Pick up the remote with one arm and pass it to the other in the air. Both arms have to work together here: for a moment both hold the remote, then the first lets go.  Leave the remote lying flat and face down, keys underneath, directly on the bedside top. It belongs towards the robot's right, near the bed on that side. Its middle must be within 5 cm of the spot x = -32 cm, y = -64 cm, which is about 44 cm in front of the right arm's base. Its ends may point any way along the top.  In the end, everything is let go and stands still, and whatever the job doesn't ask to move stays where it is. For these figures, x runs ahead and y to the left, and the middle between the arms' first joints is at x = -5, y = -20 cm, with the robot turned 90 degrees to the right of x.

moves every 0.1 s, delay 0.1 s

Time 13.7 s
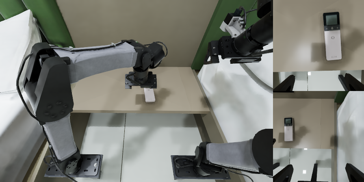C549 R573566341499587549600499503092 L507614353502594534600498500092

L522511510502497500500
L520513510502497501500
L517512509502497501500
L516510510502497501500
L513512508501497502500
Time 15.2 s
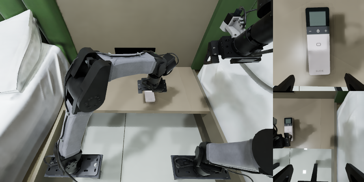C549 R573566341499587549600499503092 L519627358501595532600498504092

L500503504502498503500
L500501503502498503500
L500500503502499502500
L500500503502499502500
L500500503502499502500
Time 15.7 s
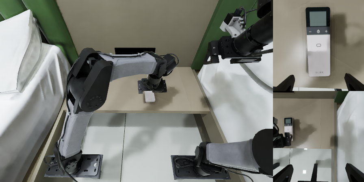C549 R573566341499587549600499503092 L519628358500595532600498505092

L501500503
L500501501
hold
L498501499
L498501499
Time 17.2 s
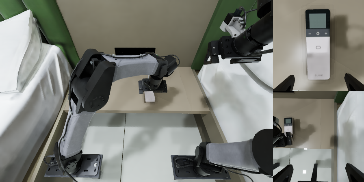C549 R573566341499587549600499503092 L520630360498594534600500506092

L497522508
L496520508
L496519508
L496519507
L496518506
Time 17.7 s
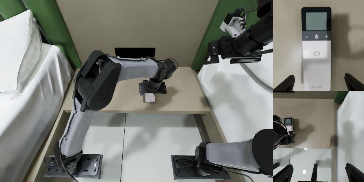C549 R573566341499587549600499503092 L520636362498594534600500507092

L496517506
L496515505
L496515505
L496515504
L496514503
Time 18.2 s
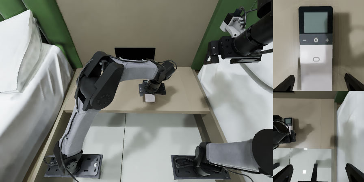C549 R573566341499587549600499503092 L520639363498594534600499507092

L495512502
L495510502498502501478
L495509502499502501478
L495508501499501501489
L496507501
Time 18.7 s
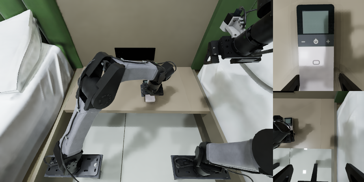C549 R573566341499587549600499503092 L520641364498594534600500506071

L497506501
L498504500
L499503500499501500471
L500502499499501500471
L500501499499501499485
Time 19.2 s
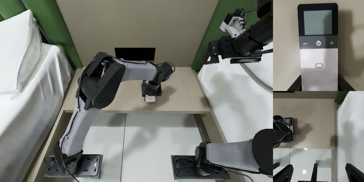C549 R573566341499587549600499503092 L519642364497594534600501506056

L500501499499500499487
L500501498499500499487
L500501498499500500487
hold
L500501498
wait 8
R498502501501501503500 L499491499
R496503502503502507500 L498481499
R490508505505503513500 L496466500500499496490
R485508508509504518500 L494452501500498493490
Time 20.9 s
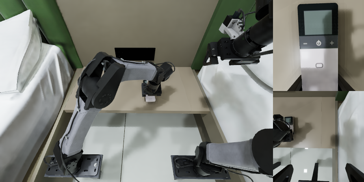C549 R572569341496588547600504501092 L519642364498594534600500505056

R485501508510503516500 L493449501500497492490
R480500512512503518500 L491438502502496486490
R475503516513503519500 L493428506505495481490
R477504514511503517500 L496432506506495481490
R474504517512502519500 L496430509507494478490
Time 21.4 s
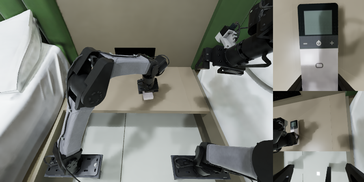C549 R567577343482584551597524496092 L514631364508596528599489510056

R470504521513502522500 L495434506507494476490
R463509521512500525500 L494437506507494472490
R461509523512500527500 L496434511509493468490
R460506525513499527500 L500436515511494466490
R460504525513499528500 L503440516512495465490
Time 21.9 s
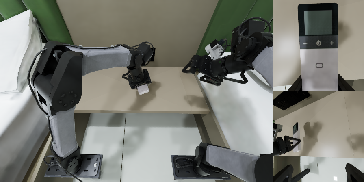C549 R556589348462574556587549493092 L506620363528592528592466520056

R460500525512498528500 L506448515513496464490
R460498525512497529500 L507451515513497464490
R459498526511496529500 L508452517515498463490
R459500526509495529500 L509450519516499463490
R458502526507494528500 L510447520518500462490
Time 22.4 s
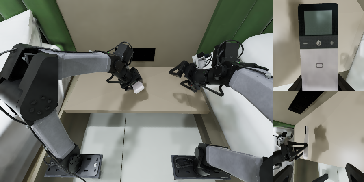C549 R542598354441556559566575496092 L501620363553579530574440529056

R459501525507493528500 L511444520520501462490
R458498524507492528500 L512442519521502462490
R460495522507491528500 L512439518522503463490
R470487517508492521500 L514438518522503470490
R472483514507492519500 L514437517523504472490
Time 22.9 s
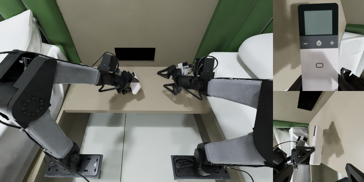C549 R529607361424537554540591495092 L499620364574557535549418531056

R474482512507491518500 L513439516523505473490
R473488509505491517500 L509445513521505475490
R476491506503490517500 L507451512520505476490
R479489504503491516500 L508456511519505477490
R482487503503491514500 L508460509518505479490
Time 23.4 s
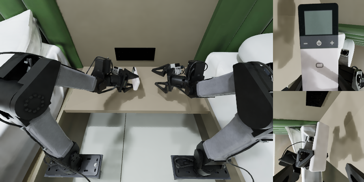C549 R522607366415521549522597497092 L500614366586535539528407522056

R484487501503491512500 L507460508518505481490
R487487499504492509500 L506457508518504485490
R487487500503492510500 L505457507519504485490
R487488500502491511500 L504459506519505483490
R487489501502490511500 L503464505518505483490
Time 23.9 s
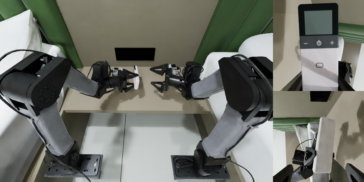C549 R518607367411511543510599495092 L501612367591519538514402517056

R488487501503491509500 L503465504517505485490
R490483502505492508500 L503461502518504487490
R491481502506494505500 L503459502518503490490
R493484502506495504500 L502462502517502492490
R494487501506496502500 L501467502514502494490
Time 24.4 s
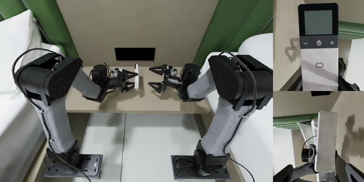C549 R516607367408505538502600492092 L501611368593508535504401513056

R495489502505496501500 L501471502513501495490
R495490502505497501500 L501473502512501496490
R496493502504498501500 L501476502512500497490
R497497500 L501479502510500497490
L501482503508500498490
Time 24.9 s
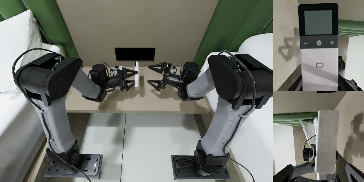C549 R515604367407502536501600497092 L501607368594504535501400507056

L501485502506500498490
L501489502504500499490
L501491502503500499490
L501492502
L500493502
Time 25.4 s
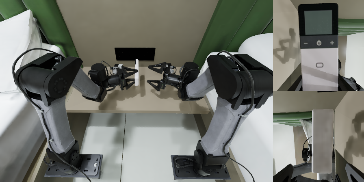C549 R515604367407502536501600497092 L501605368594501535500400503056

L500495501
L500497500
L500497500
L500498500
hold
